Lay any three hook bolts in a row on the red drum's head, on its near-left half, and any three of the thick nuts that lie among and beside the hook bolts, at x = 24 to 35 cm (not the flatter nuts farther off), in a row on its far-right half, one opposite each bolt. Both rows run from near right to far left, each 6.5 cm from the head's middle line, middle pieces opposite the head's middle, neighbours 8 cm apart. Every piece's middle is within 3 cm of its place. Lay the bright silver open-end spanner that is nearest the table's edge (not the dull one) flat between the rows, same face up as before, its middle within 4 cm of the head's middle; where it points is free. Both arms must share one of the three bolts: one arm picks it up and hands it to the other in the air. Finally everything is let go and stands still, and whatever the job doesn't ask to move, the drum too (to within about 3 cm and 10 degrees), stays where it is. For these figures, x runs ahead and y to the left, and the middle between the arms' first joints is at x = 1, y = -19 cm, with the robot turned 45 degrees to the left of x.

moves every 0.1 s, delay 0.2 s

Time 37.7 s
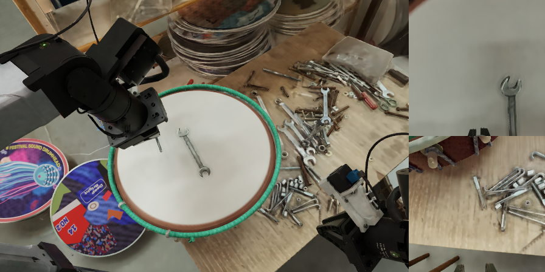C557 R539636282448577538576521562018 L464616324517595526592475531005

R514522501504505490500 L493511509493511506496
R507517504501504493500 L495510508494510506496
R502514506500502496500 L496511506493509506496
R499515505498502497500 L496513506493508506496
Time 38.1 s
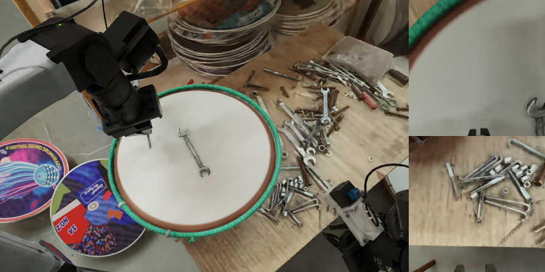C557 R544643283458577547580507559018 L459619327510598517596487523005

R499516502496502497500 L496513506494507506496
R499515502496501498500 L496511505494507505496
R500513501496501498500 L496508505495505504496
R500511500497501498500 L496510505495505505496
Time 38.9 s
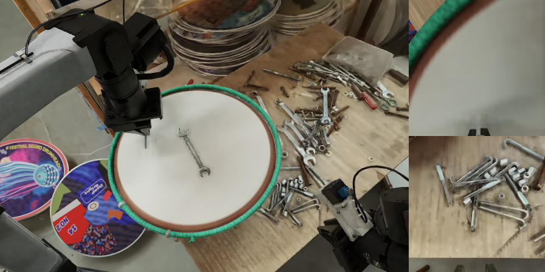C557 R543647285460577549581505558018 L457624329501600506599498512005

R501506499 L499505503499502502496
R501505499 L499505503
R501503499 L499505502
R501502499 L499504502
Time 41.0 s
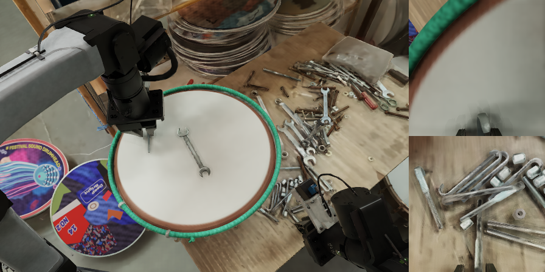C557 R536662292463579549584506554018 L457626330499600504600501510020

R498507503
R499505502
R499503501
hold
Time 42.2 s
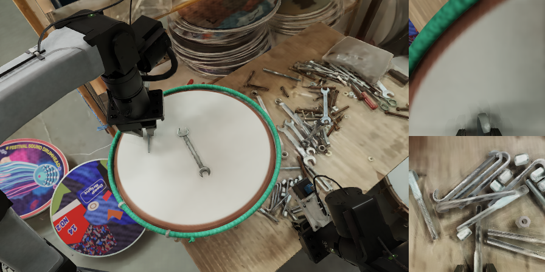C557 R535664293463579549585506553018 L457626330499600504599501510020

R501501499499500499482
R500501499500500500495
hold
hold
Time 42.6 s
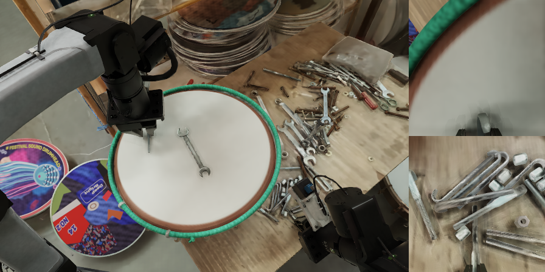C557 R535664293464579549585506553005 L457626330499600504599501510020

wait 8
R504496494501500501496 L499485498505501497500
R507492489502500501496 L498470497510501494500
R507490490503500502496 L498465496512501493500
R501478501507500504496 L488462494512499495500
R497466510511500506496 L478466492510498498500
R495459514512501506496 L466474490507498501500
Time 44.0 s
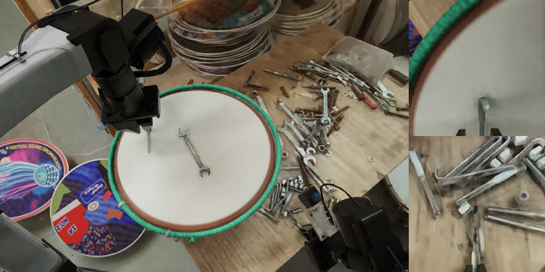C557 R537664288464579549585506553005 L456620329502599510599497510020

R494457514511502505496 L460479489506498502500
R494453516510503505496 L457484487505500503500
R492455519510503505496 L469492488503501503500
R494450516510505505496 L469496487501502503500
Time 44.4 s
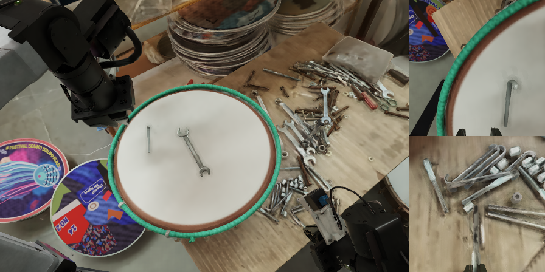C557 R538658287462576553585505553005 L446611328502598518599495516020

R497446510508507504496 L465498485501502504500
R498439509509509505496 L458496483501501504500
R496444514511508506496 L471496485501503503500
R497448513510508505496 L471496486501503503500
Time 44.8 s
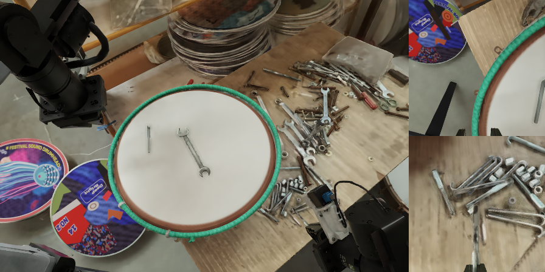C557 R537651286464576555586505550005 L435608326499598520598497519020

R498449508508509503496 L467497485501503504500
R496441508508510504496 L460495483501501504500
R496447511509509505496 L472496485501503503500
R491446512509512505496 L487500489500505502500
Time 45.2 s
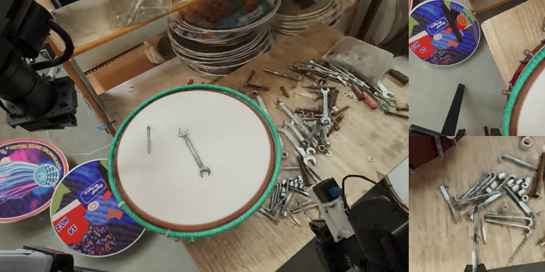C557 R537640286467574558589503546005 L422605323496597523597499523020

R486445510508513503496 L498504493499506501500
R485444511508513503496 L500505493498504501500
R481446516509515505496 L500505493498503500500
R476450518509515505496 L500505493
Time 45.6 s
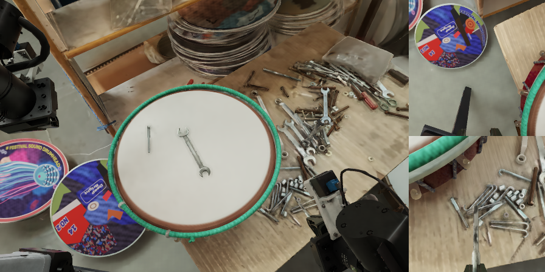C557 R533632285471574561591501542005 L418604322495597525598500521020

R470451518508515506496 L500504495
R467456519507514506496 L501502497
R463460520507513507496 L501501498
R461465519506512506496
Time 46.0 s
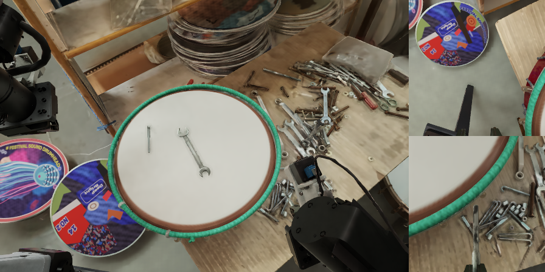C557 R524624288478573564594498534005 L418605321494597523598501519020

R459469519505511506496
R458472520504510506496
R458475520504509507496
R457478520504508506496
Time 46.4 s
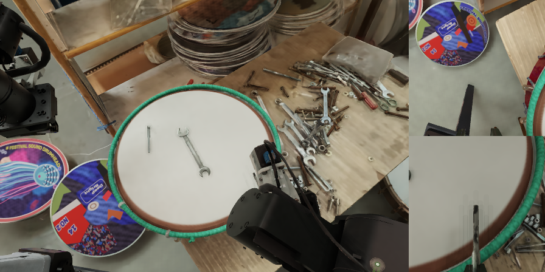C557 R511621292485574566596496526005 L418605321494597523598501518020

R456481519503507506496
R455482519503506505496
R455485519502506505496
R455486520502505505496
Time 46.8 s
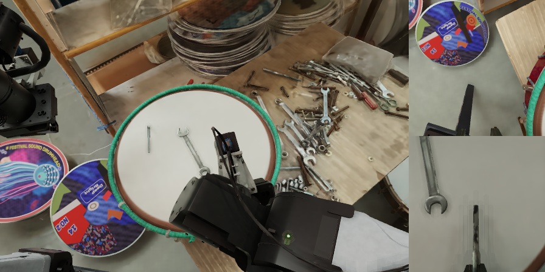C557 R498621296489575566598496520005 L418605320495597523598501518020

R455488520502505505496
R457490519501505505496
R461490517501504505496
R467489515501504505496
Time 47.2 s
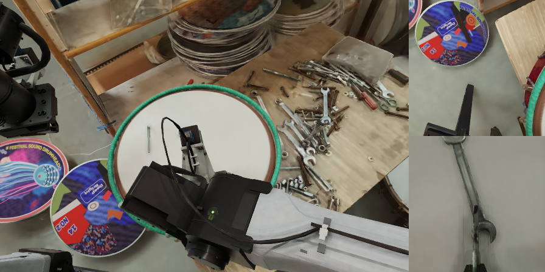C557 R485624301493577564598495517005 L418605320495597523598501518020

R472488513501503505496
R474487511502502506496
R478487509502502506496
R482489508501502505496
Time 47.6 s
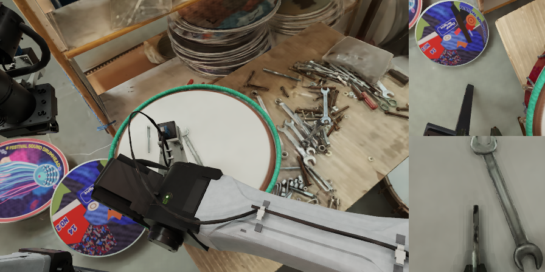C557 R477626304495578563599495514005 L418605320495597523598501518020

R483491508500502504496
R484493508500502503496
R485495507499501503496
R485496507499501503496
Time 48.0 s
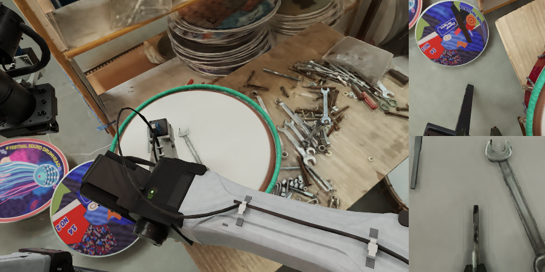C557 R473626306496578562599496512005 L418605320495597523598501518020

R486497506499501503496
R489497506499501503496
R492497505499501503496
R493497504
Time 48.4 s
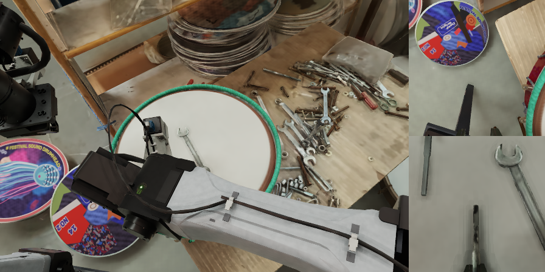C557 R471627307496578562599496511005 L418605320495597523598501518020

R493497504
R493497504
R494497504
R497497503
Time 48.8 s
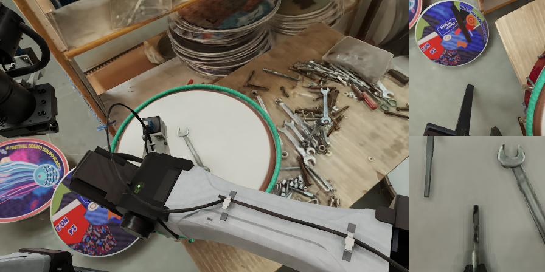C557 R470627307495579562599497511005 L418605320495597523598501518020

R499497502
R499497502
R499497501
R500497501
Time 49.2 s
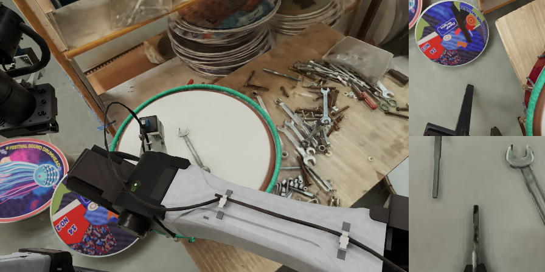C557 R468627307494579561599499511005 L418605320495597523598501518020

R501498501
R501497501
R501498501
R501498501
R501498501
R501498501
R501498501
R501498501
R501498501
R501498501
R501498501
R501498501
R501498501
R501498501
R501498501501500500520
R500499500501500500520
R500499500500500500514
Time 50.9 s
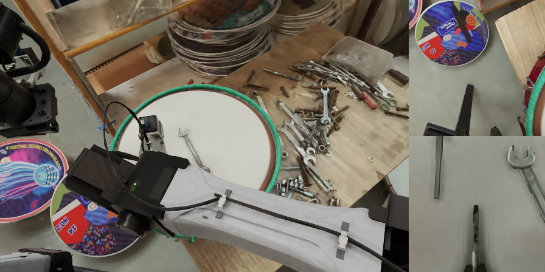C557 R468626307494579561599499511008 L418605320495597523598501518020

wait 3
R503482498502500505500
R507464497503500509500
R514465496502495507500
R519473495500491503500
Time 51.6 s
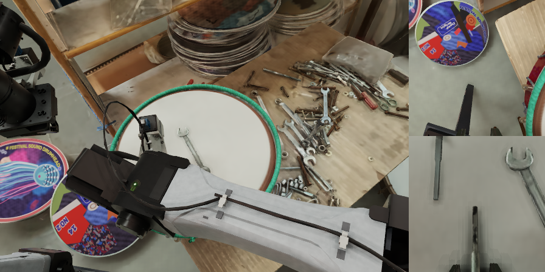C557 R468625307494578562599500511024 L418605320495597523598501518020

R530488494498486498500
R536497494496483495500
R536498493496482495500
R536495493497482497500
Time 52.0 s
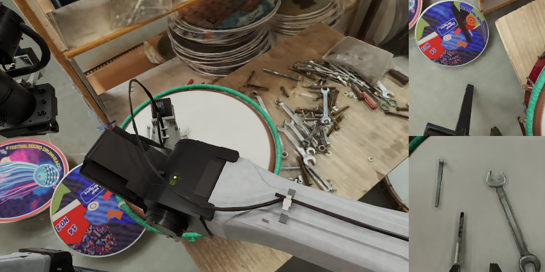C557 R476615306485576563598505517024 L418605320495597523598501518020

R537497492497482497500
R535501492496483496500
R535504492496483496491
R535507492496482497491
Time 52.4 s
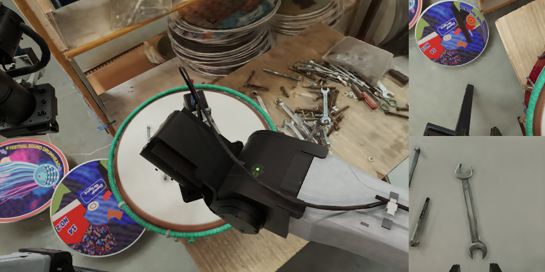C557 R490611306479578560596503529024 L418605320495597523598501518020

R535508492496482497495
R534509492497482498500
R533511491497482498500
R534514490497482498500
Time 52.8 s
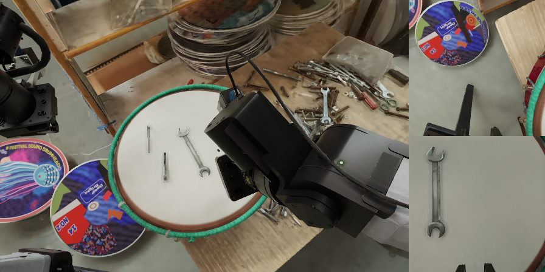C557 R504611305474579555592502540016 L418605320495597523598501518020

R534516490497481498500
R533518490497481498500
R531518490497480499500
R529521490496479499500
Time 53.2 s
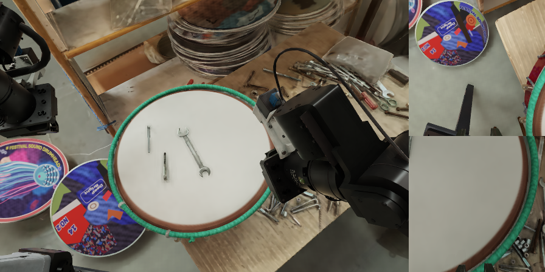C557 R518613305471580552588501548016 L418605320495597523598501518020

R529523489496479499500
R528526488496478499500
R526528488496478500500
R525529488497477500500
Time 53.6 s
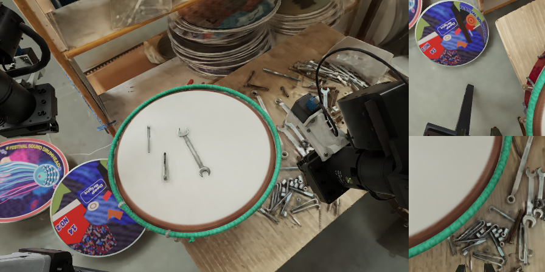C557 R534619305468582547582499558016 L418605320495597523598501518020

R523529488497477501500
R520531490498476501500
R518534492498476502500
R516537492497476502500
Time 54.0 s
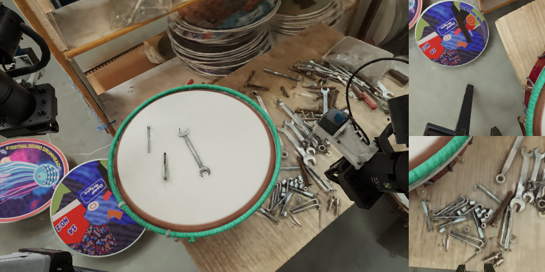C557 R547626304465584541574498568016 L418605320495597523598501518020

R506527492498481503500
R499525493499480503500
R496526495499481503500
R498529496498482503500
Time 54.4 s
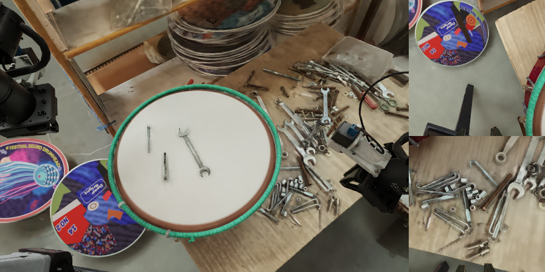C557 R554634304461586534564499577016 L418605320495597523598501518020

R497526496499484503500
R496519496500487504500
R492516496500491505500
R489515496499494505500
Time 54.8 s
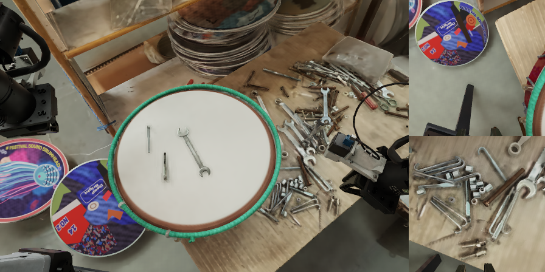C557 R556642304459587527552498586016 L418605320495597523598501518020

R488514496498496505500
R487514495497496506500
R487514495497497506500
R485515494497497506500
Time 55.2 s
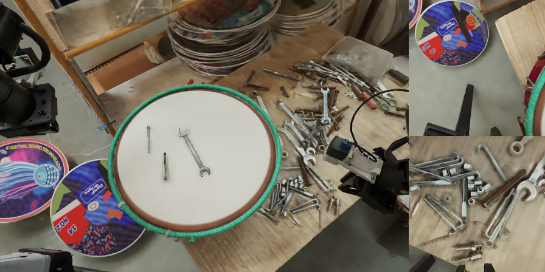C557 R556644305459587527550496587016 L418605320495597523598501518020

R485513493496497506500
R486510492496497506500
R488508492496497505500
R488507492497497505500
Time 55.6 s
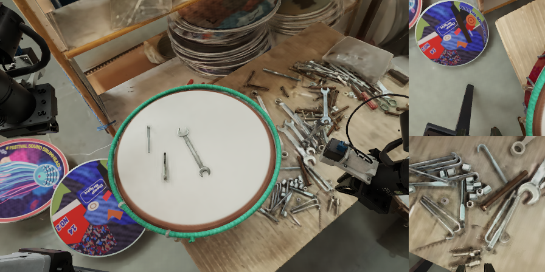C557 R555646306458587528549496587016 L418605320495597523598501518020

R488507492497498505500
R489507492497498505500
R491505494497498505500
R494502497498499504500
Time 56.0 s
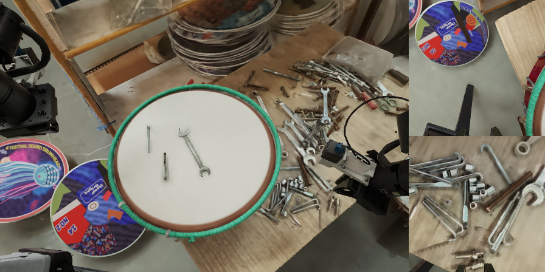C557 R554647305457587526549498587016 L418605320495597523598501518020

R496501498
R498500499
hold
hold
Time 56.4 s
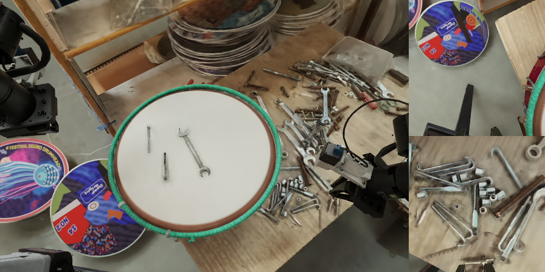C557 R552648304454585524548501588016 L418605320495597523598501518020

hold
R494508503
R488516506500501499500
R486523505
R489525503497503499500
